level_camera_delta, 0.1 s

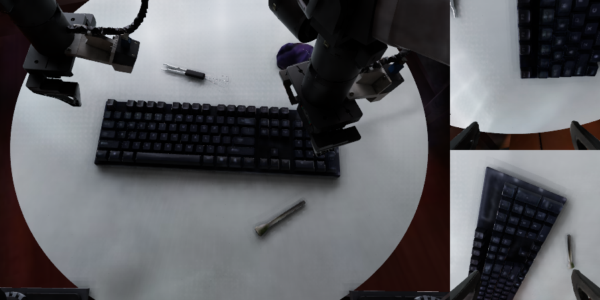R 129 437 221, 2 100 -5, 30 -5 -95, 93. L -238 440 310, -1 100 2, -7 1 -100, 93. Camera 549, 0 93 38, 100 0 0

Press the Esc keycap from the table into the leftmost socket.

R498488504504500502501 L502485501503500498501
